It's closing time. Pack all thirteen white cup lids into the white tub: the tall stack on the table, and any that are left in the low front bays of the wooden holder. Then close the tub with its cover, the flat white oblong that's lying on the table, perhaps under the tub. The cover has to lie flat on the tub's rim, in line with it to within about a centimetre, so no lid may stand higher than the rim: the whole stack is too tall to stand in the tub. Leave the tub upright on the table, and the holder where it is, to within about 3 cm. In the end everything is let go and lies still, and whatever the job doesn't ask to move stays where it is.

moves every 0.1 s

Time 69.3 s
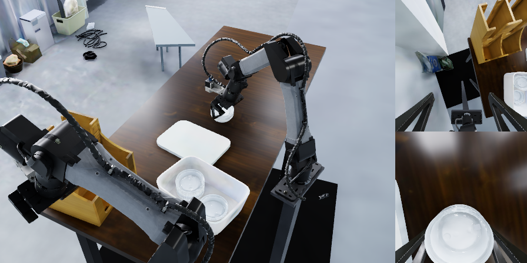C541 R523729543472593523564500577092 L422654371462587532563499578094

R502512497498503497500
R504515495498503497500
R504515495498503497500
R504515494498502497500
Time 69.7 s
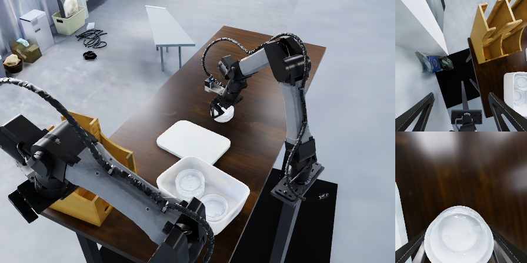C541 R523729543472593524564500577092 L422654371462587532563499578094

R505515493497502497490
R505515492497502497490
R505516492497502496494
R505516492497502496494
R506516492497502496494
R506504492497502496504
R506493491497502496500
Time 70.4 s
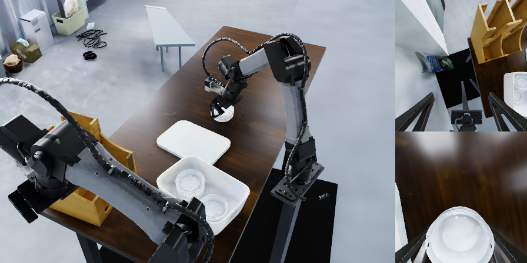C541 R523729544471593524564500577089 L422654371462587532563499578094

R506475490497502496500
R505457490497502497500
R502440482499502498500
R500432473
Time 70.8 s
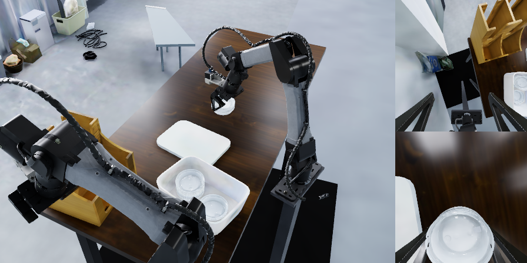C541 R523717542471593524564500577089 L422654371462587532563499578094

R501448461498502497500
R503466457496502496500
R507488467495503495500
R509500479495504495500
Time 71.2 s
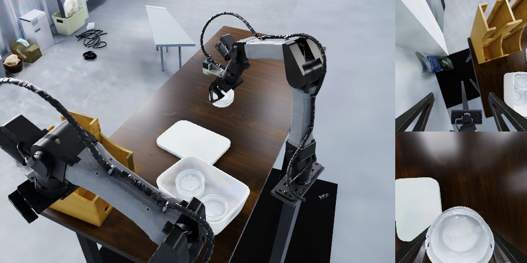C541 R521703533470592524563500578089 L422654371462587532563499578094

R510506488496504495500
R509507491497504495500
R508506492498503496500
R507506493498503496500
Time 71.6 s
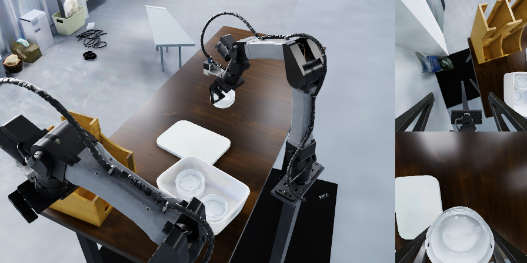C541 R521704532471593523564500577089 L422654371462587532563499578094

R507505493498503497500
R507506493498503497500
R507505493498502497500
R507506493498502496500
R507505493498502496500
R506505493498502497500
R506505493498502497500
R506505494499502497500
R506505494499502497500
R506505494499502497500
R506505494499502497500
R506505494499502497500
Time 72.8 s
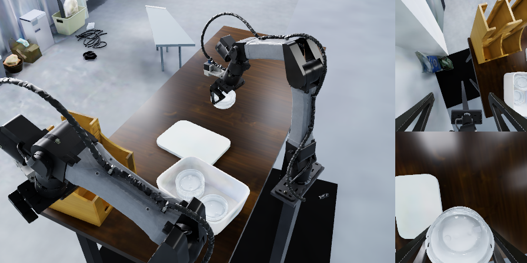C541 R522704532473593523565500576089 L422654371462587532563499578094

R505503495499502497500
R503500496
R502499498
R501498498
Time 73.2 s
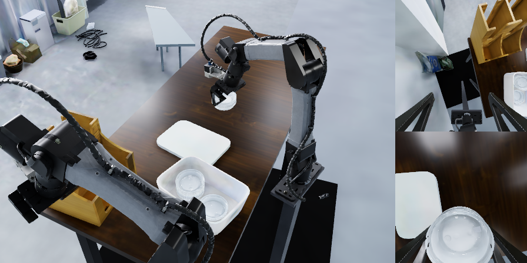C541 R523705531475594523565499576089 L422654371462587532563499578094

R501499498
R501499498
R501499498
R499499483
R497498469
R497498472
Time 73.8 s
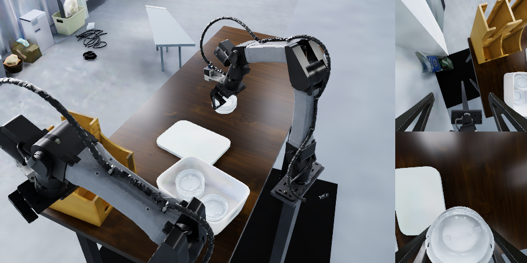C541 R522705524475594522564499576089 L422654371462587532563499578094

R496496472
R496498471
R497501463
R494499459
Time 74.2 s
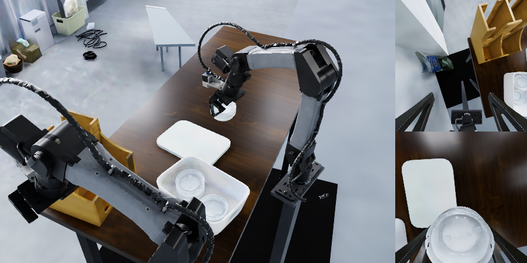C541 R521705513474594521563500577089 L422654371462587532563499578094

R495499460500503501500
R496500462500504500500
R497501461500504500500
R497501461500504499500
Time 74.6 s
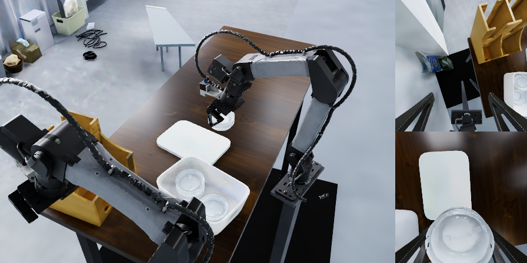C541 R518704498473594521562500578089 L422654371462587532563499578094

R498501461500505499500
R498501461500505499500
R499502461500506499500
R500502462500506498500
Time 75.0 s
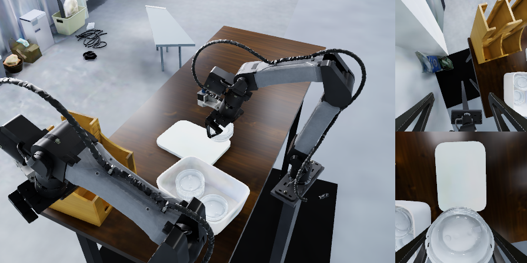C541 R516703483472594521561501579089 L422654371462587532563499578094

R500502463500506498500
R500502463500507498500
R501502464501507498500
R501502464501507498500
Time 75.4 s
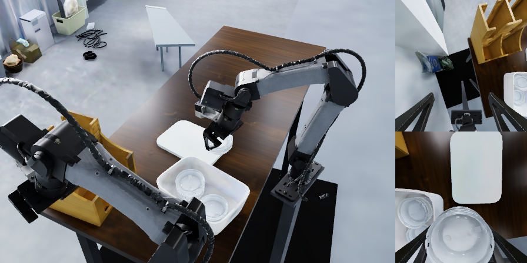C541 R515703468472594520561501579089 L422654371462587532563499578094

R500501464501507498500
R499500465501507499500
R497500465502507499500
R494499465502507499500
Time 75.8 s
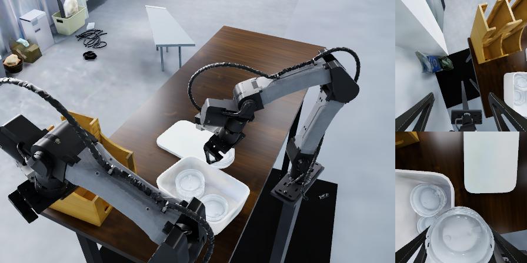C541 R515704454474594520561501579089 L422654371462587532563499578094

R492497465502507500500
R491497465502507500500
R492497465503507500500
R492498466503506500500
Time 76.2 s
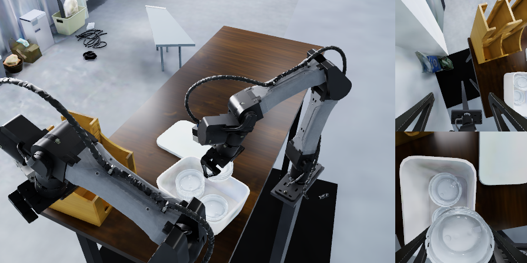C541 R513704439473594519562502579089 L422654371462587532563499578094

R492504466503506500500
R493508466503506500500
R494509475504506499500
R494519486504505500500
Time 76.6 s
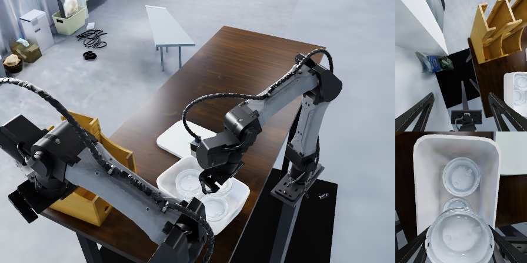C541 R512706427474595520563501578089 L422654371462587532563499578094

R494528496503505501500
R495535501503504501500
R496538502503502500500
R494533502503501501500
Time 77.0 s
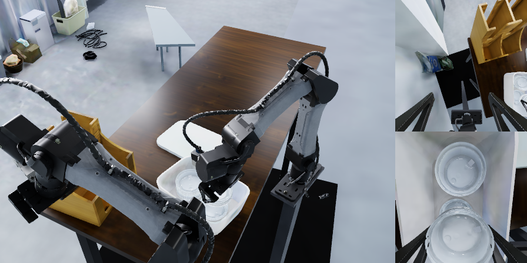C541 R513716427476595521565500576089 L422654371462587532563499578094

R493526501503501502500
R493521501503501502500
R494519502503501501500
R496515503503501501500
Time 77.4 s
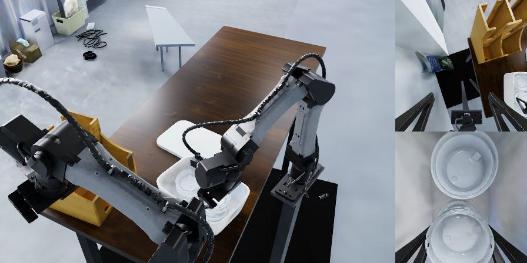C541 R511721426475595520566501576089 L422654371462587532563499578094

R497514504503501500500
R497513504503501500500
R498515504504500500500
R499516505504500499500
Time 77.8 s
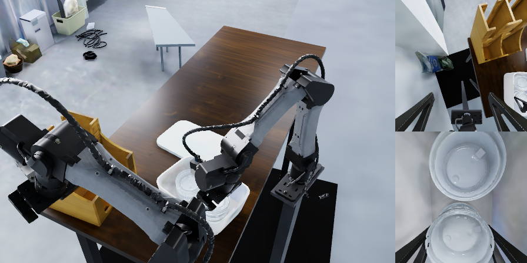C541 R511723426474594520566502575089 L422654371462587532563499578094

R500516505504500499500
R499513505504500499500
R499510505504500499500
R499507505504500499500
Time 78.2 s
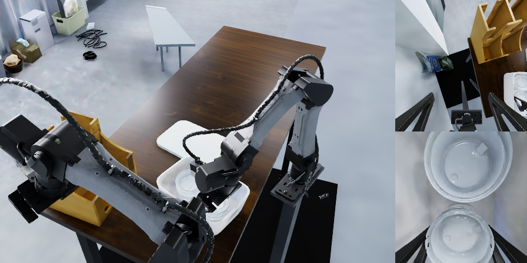C541 R511725426474594520566502575089 L422654371462587532563499578094

R500507505504500499500
R500507505504500499500
R500507505504500499500
R500507505504500499500
R500507505504500499500
R500507505504500498500
R501507505504501498500
R501506505503501498500
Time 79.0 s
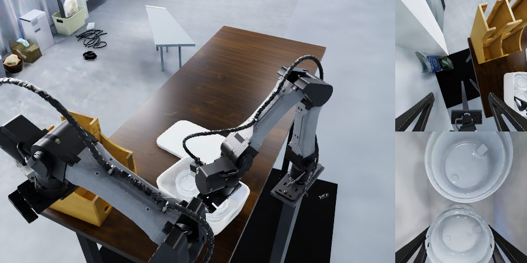C541 R511725426473594521565502576089 L422654371462587532563499578094

R500506504502501498500
R500506504
R500506503502500498514 L506506512501501497460
R501506503502500498505 L513511523502501494460
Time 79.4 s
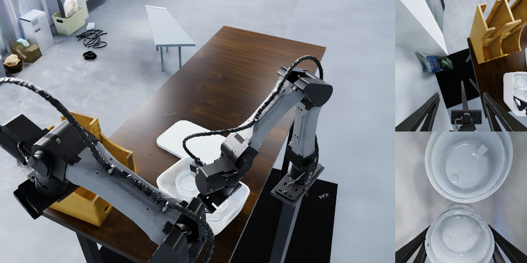C541 R511726426473594522565501576091 L423654373463587533564498577065

R501498502 L518517533502501490460
R500486501 L518521536502500489460
R500476501 L516522536503498488460
R498467500 L516522537503498488474
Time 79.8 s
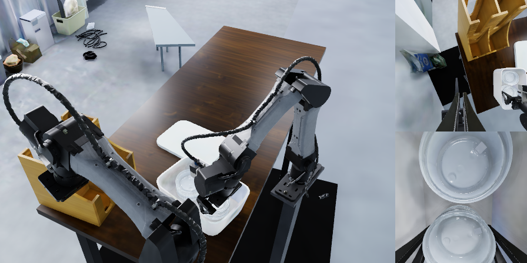C541 R511725426476594523565498576092 L430660384474590535567490574005

R498461500 L516521538503497488492
R499458501 L517520540504498488500
R501467502 L511515528503497491500
R503467509499501501460 L512515528503497491500
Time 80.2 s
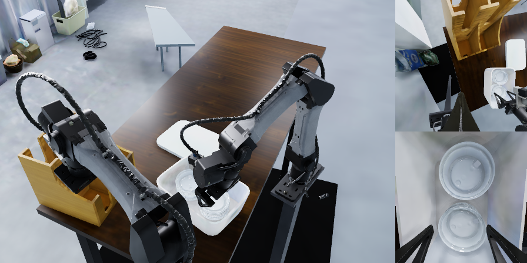C541 R510717426475594523565499576083 L435665394483591537565482574000

R504465516498500501460 L514515530504498490500
R502458520496499502460 L519520538504500488500
R500464515496499502460 L514517528502500490500
R501476520493497502462 L513517529502499490500
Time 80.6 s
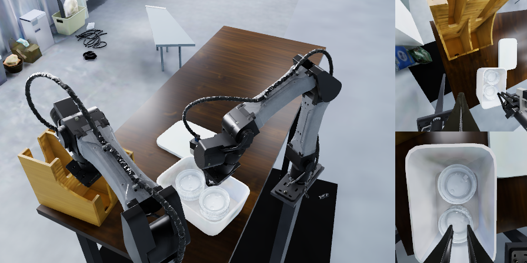C541 R510708432472593522567503574018 L439669403491591540564474572000

R504488527491495502481 L515517531503499490500
R505494537489494502500 L520520538504500488500
R503494524491494503500 L515517528502500490500
R498493518490491504500 L514518529502499490500
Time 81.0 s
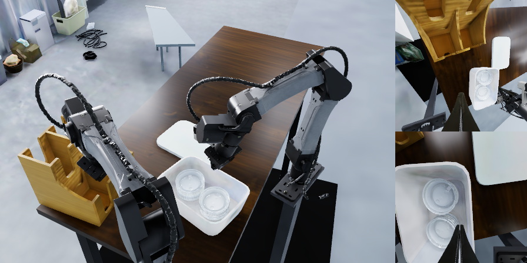C541 R512707445472595517568507573003 L444674412500591542562467571000

R496494519488490505500 L515518531503499490500
R498495530486491506500 L520522537503500488500
R498493519489492506500 L516519528502500490500
R495493515489489507500 L515519528502500491500
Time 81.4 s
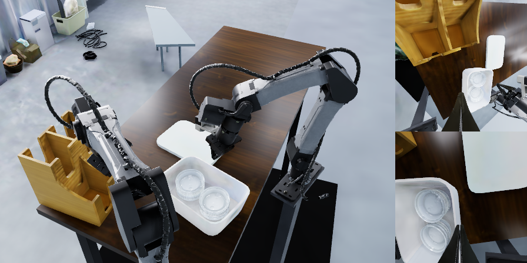C541 R513708456470595509568514572003 L449680421508590544559460570000

R494494517489488508500 L516520530502500492500
R495496529487491509500 L520523536502500492500
R495493518490491508500 L515521527501500493500
R493493515490489509500 L514521527501499494500
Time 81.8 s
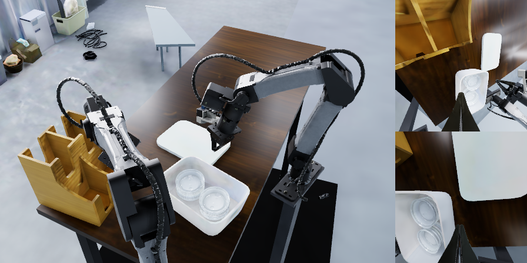C541 R513709466468595500567522571003 L454685430514588545558456568000

R492494517490488510500 L515521529502499494500
R493496529488490510500 L518525535502500493500
R492496519491491509500 L516522526501500494500
R489494517492489510500 L514523526501500494500
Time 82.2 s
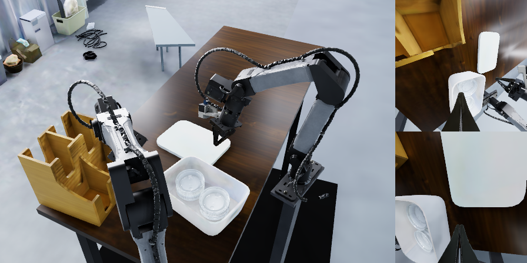C541 R515712476467594491565530570003 L458691439518587546556452568000

R486491521493489512500 L514522528501499494500
R486492533492491512500 L518526535501500494500
R487491524494492511500 L516521527501500495500
R487491522495491511500 L514517529503500495500
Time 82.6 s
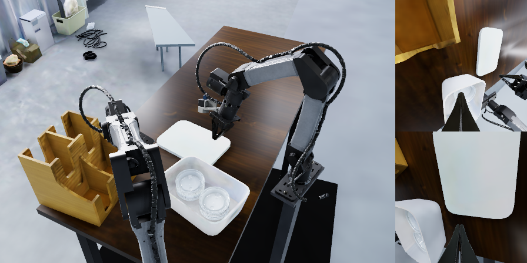C541 R514714486464592485563536569003 L463699446523586545554450568000

R488492523495491511500 L513513533504499495500
R489495533493492511500 L516519539504500494500
R491494524495494509500 L514517530502500495500
R491495522494493509500 L515517529502500495500
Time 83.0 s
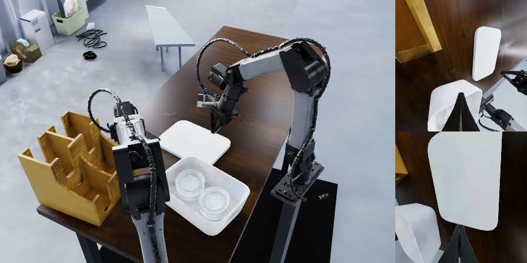C541 R513717496461590481560541569003 L467706454526585546552447567000

R491495523494493509500 L515515531503500495500
R491497532493493510500 L517518539504500494500
R494496523494495509500 L515516529503501495500
R494496520494494509500 L516519528502501494500
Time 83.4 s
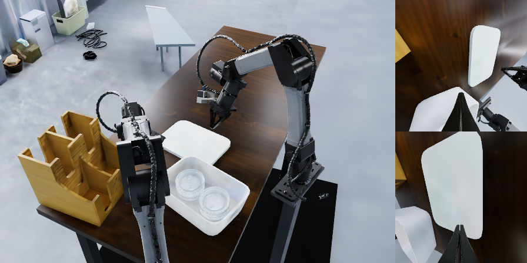C541 R513720507459588477558545568003 L471712463530583547550444566000

R493495520493494509500 L515517529503500495500
R492497526493495509500 L515517533503500495500
R495497524493496508500 L516517529502501495500
R496495515493496508500 L514515523502501495500
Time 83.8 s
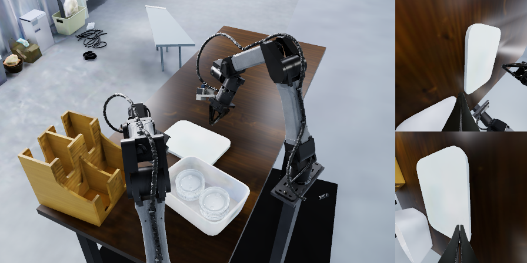C541 R513723516458587473555548568003 L474717471533581549548441565000

R494492510494496508500 L511511520502500496500
R494492507494496508500 L509509517502500496500
R494492506494497507500 L509508516501500497500
R495492505494498507500 L509508513501501497500
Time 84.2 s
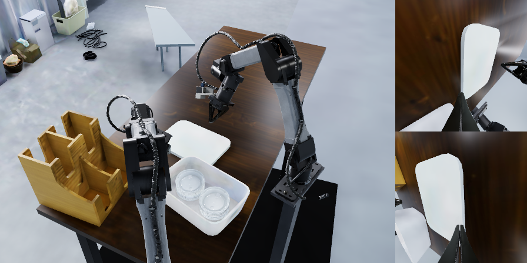C541 R512724520457585470553550568003 L476719475535579550547439564000

R495491504495498507500 L508508512501501497500
R495491503495498507500 L508509510500501497500
R495491504495498507500 L508509511
R495491504495499507500 L508509510
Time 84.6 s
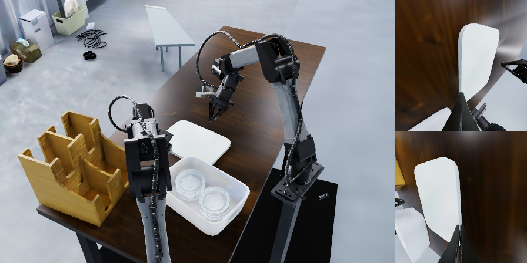C541 R512725523457585469552551568003 L477721478536579550546438564000

R495491501495499506500 L507507507
R495490498495499506500 L506506504
R494489497496499506500 L504505503
R494489497496499506500 L504505503
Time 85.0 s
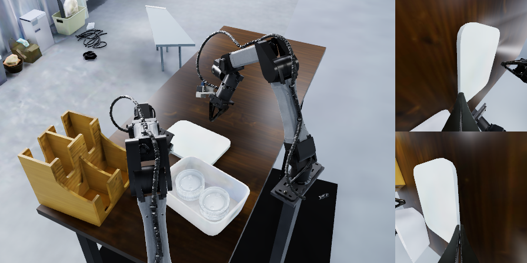C541 R513725523457585468552552568003 L478721478536579550546438564000

R494489497496499506500 L504505503
R493489497496499506500 L504505503
R493489497496499506500 L504505503
R493489497496499506500 L504505503
R494489497496499506500 L504505502
R494490497496499506500 L503503501
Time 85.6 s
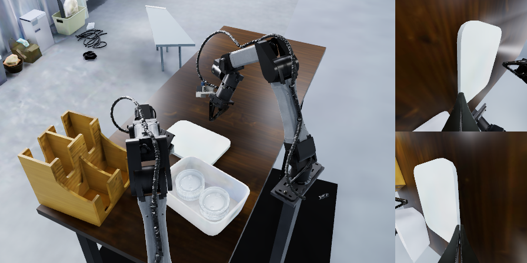C541 R513725523457585468552552568003 L479723479537579550546438564000

R494490497496499506500
R493490497496499506500
R493490497496499506500
R494490497496499506500
R494489497496499506500
R494489497496499506500
R494489497496499506500
R493490498496499506500
R493490497496499506500
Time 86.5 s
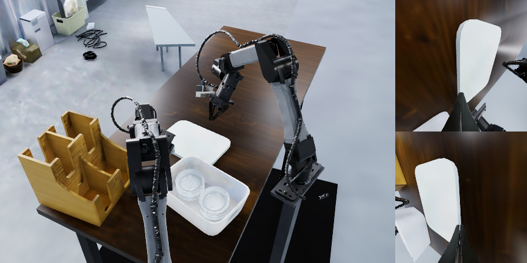C541 R512724523457584468551552568003 L479723479537578550545438564000

R494491498497500506500
R496493497497500505500
R496493497497500505500
R496493497497500505500
R497493497497500505500
R497493497497500504500
R499503497497500504500 L503505501
R501512497497500504500 L506511501501501500500
